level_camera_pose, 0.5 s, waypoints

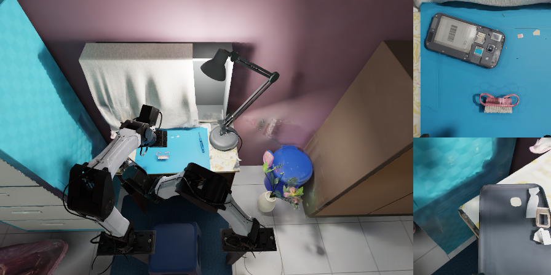R -319 919 415, -67 54 51, 61 1 79, 1. L -206 834 532, -1 91 42, 100 -1 4, 85. Camera 977, 2 83 55, 100 -2 0
R420730354433554551561501579001 L449709383499591542600499504085

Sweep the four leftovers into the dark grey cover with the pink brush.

R414730361447552567579500562000 L442691377499593537600500503086
